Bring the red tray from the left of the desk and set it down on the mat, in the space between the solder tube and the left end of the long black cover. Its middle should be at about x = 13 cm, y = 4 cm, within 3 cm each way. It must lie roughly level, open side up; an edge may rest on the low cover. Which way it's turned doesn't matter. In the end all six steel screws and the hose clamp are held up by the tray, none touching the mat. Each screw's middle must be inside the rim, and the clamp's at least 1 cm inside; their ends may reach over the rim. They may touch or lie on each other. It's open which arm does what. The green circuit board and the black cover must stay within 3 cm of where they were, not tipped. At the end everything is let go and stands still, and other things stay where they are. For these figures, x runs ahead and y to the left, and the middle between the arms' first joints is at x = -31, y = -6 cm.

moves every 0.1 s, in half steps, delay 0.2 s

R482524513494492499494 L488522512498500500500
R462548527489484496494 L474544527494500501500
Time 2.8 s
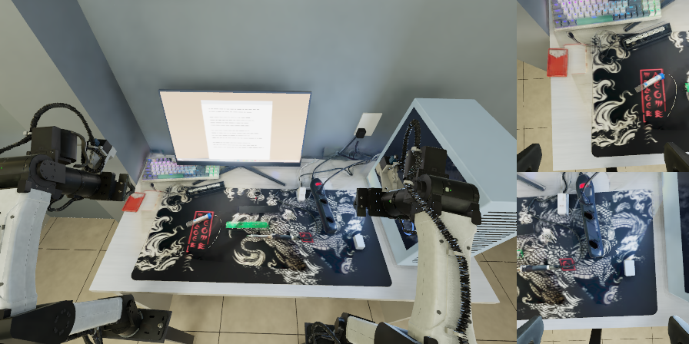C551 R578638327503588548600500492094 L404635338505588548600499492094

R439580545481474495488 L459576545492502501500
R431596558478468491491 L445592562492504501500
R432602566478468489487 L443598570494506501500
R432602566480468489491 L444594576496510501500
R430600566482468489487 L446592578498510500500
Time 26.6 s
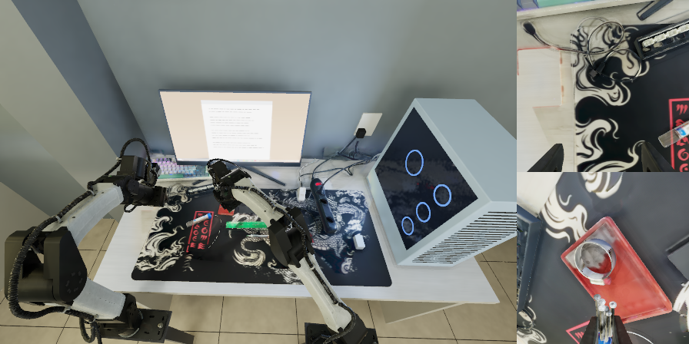C551 R467705370479594526566533433011 L410685362503591541600500492060

R504510497
R502510498
R502506498
R502504498
hold
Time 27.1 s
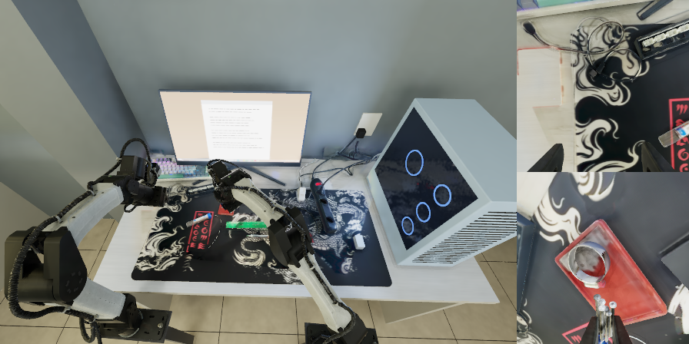C551 R468706369481595526567531432011 L410685362503591541600500492060

hold
R498494502
R496494503
R496494503
R496494503
R498494502
R498494502
R498494502
R498494502
R498496500
R498504498498500500490
R497514494496500499490
R499522496
R499528496
R500524498
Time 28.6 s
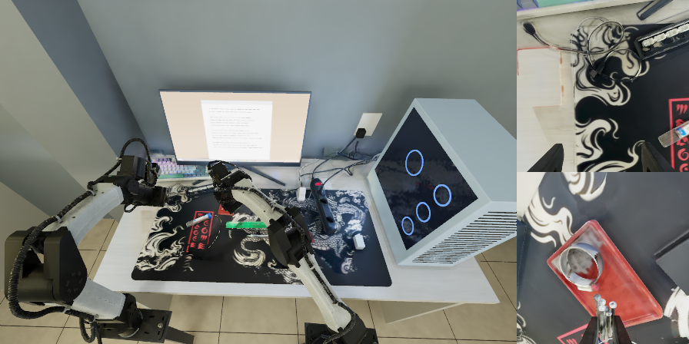C551 R469708369482595524567530432011 L410685362503591541600500492060

R499522496
R499520496498500500514
R500520498
R498518498
R494508503500500502491
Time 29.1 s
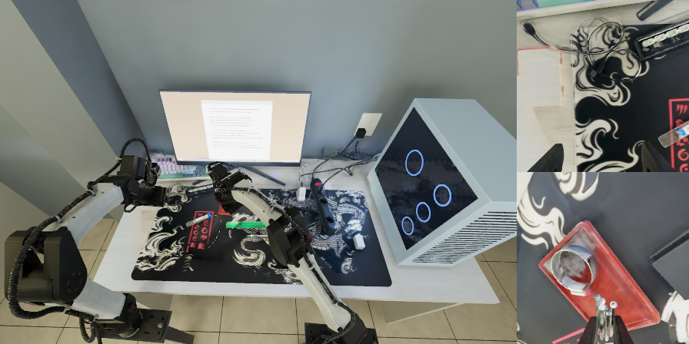C551 R469710368483596523567528432018 L410684362503591541600500492060

R494506503500500502490
R496508501500502502494
R498508500
R500508498
hold
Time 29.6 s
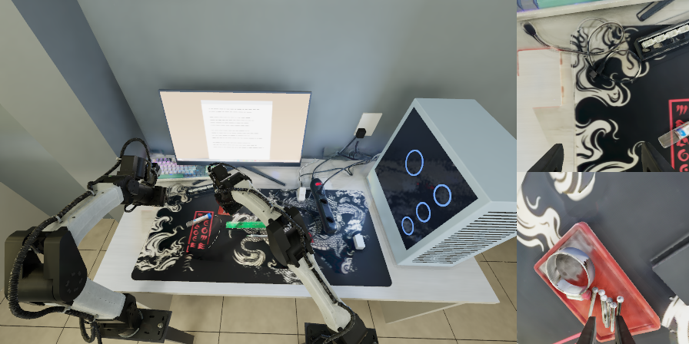C551 R469711368483596523567529432015 L410684362503591542600500492060

R500498498498500500505
R502496498498500500505
R502478498
R501462496
R499440496
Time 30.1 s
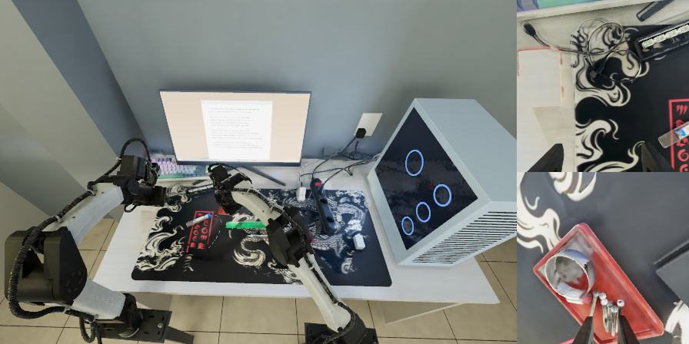C551 R469711369482595524567529432019 L410684362503591542600500492060

R501428494
R518416475495500497508
R536414451493500495507
R566426420491500493518
R581404403498500498515
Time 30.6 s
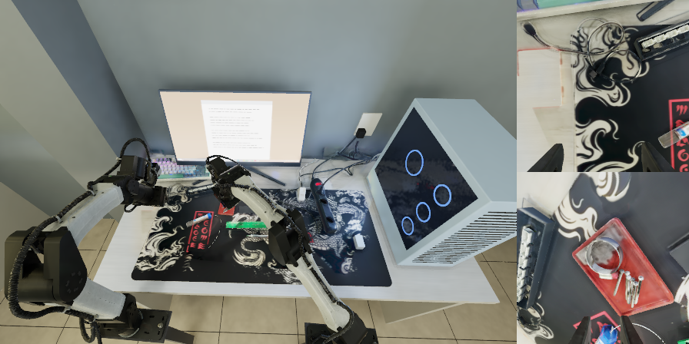C551 R468702370481595525567531432024 L410684362503591542600500492060

R568384420510500509517
R540382449519500517509
R513412484519500517505
R502448498514500512500
R495466505510500509500
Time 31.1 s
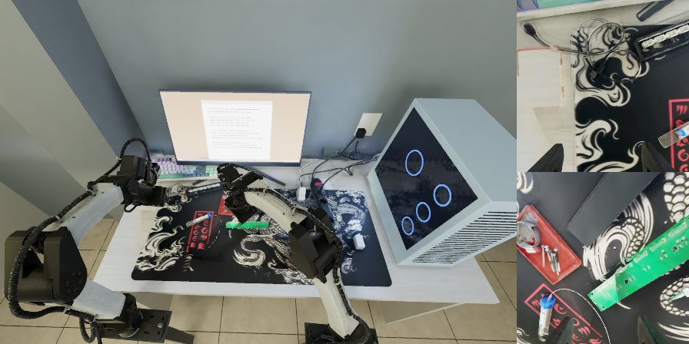C551 R483694351487598518568522430049 L410684362503591542600500492060

R496468503507500507500
R496464503507500507500
R496464503507500507500
R498464500507500507500
R498468500505500505500
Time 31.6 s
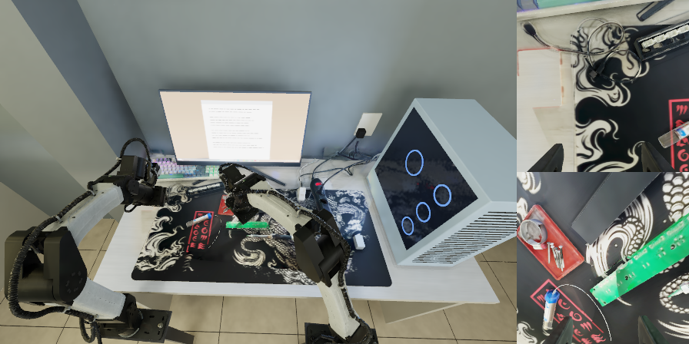C551 R483693351485597520568525431049 L410684362503591542600500492060

R498476500
R498492500
hold
hold
hold
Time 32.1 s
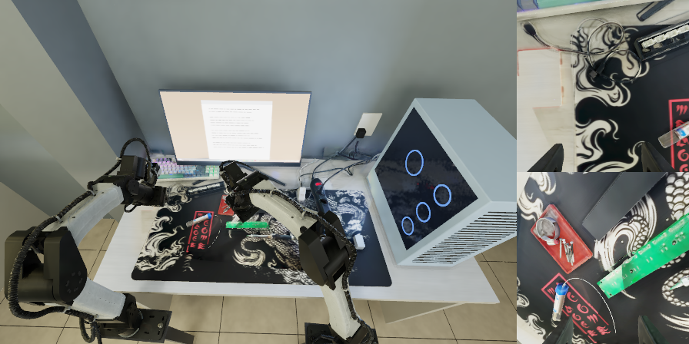C551 R483688351483596523567529432049 L410684362503591542600500492060

hold
hold
hold
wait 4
R500504498
R500504498
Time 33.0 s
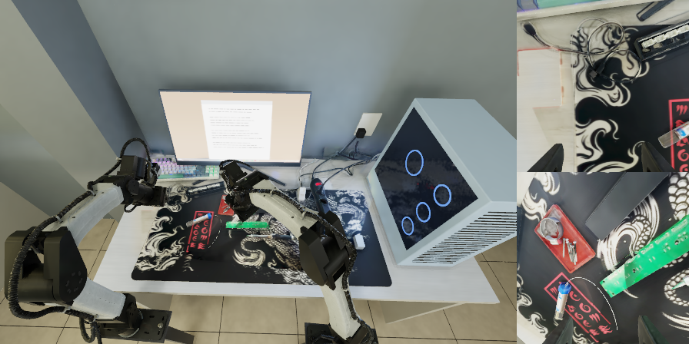C551 R483688352482595524567529432049 L410684362503591542600500492060

done
